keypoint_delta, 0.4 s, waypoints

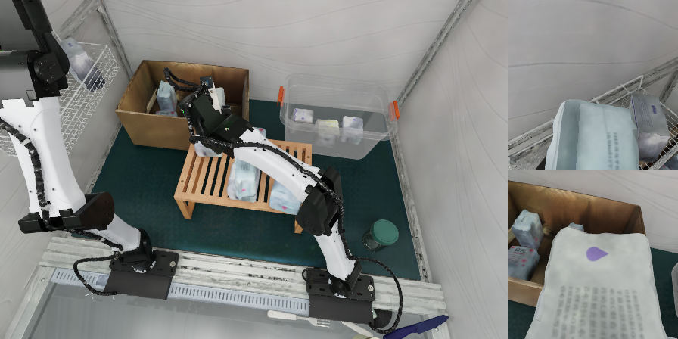R -102 579 562, -9 46 88, 99 -5 13, 55. L -460 336 489, -74 29 61, 64 0 77, 45. Camera 879, 2 85 53, 100 -3 0

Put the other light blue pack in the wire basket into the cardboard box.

R505480492503488505483493504 L500500500493500492507500509
